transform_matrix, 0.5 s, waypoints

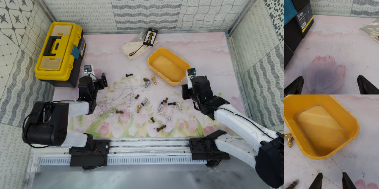R 298 -202 97, 71 13 -69, 20 -98 1, 30. L 378 293 76, 89 7 -44, 8 -100 0, 84. Camera -36 24 838, 36 1 -93, -1 -100 -2
right matrix: 0.678 0.196 0.708 0.298 0.144 -0.981 0.134 -0.202 0.721 0.011 -0.693 0.097; gripper: 0.030
left matrix: 0.441 0.082 0.894 0.378 0.036 -0.997 0.073 0.293 0.897 0.000 -0.442 0.076; gripper: 0.084

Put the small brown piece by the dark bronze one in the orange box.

right matrix: 0.876 0.406 0.262 0.161 0.396 -0.914 0.091 -0.054 0.277 0.024 -0.961 0.074; gripper: 0.029
